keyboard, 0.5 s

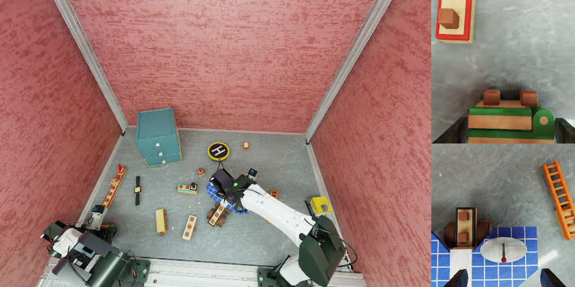R 116 750 337, 28 87 41, 83 0 -56, 69. L -461 872 237, 4 87 50, 100 0 -8, 81. Camera 896, 1 77 64, 100 -1 0

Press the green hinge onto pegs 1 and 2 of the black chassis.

R> x1 L> x59
